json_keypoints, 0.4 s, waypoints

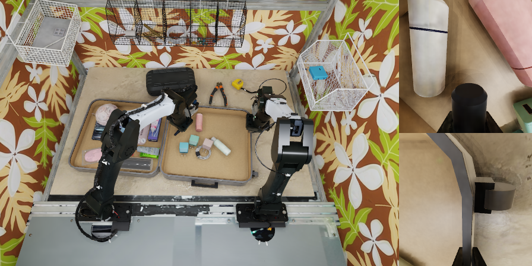R 354 -294 52, 7 15 -99, -8 -98 -15, 9. L 373 18 42, 10 -9 -99, -63 -77 0, 28. Camera -150 -43 958, 47 -2 -88, 0 -100 2
{"right": {"points": [345.8, -311.9, 170.7, 355.3, -280.0, 54.4, 352.9, -308.7, 50.0]}, "left": {"points": [360.6, 29.1, 160.4, 357.9, -0.1, 41.6, 388.0, 36.8, 41.4]}}

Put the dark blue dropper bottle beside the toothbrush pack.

{"right": {"points": [345.8, -311.9, 170.7, 355.1, -282.2, 54.1, 353.1, -306.4, 50.4]}, "left": {"points": [377.1, 72.5, 219.6, 381.4, 54.1, 100.7, 396.6, 67.1, 100.9]}}
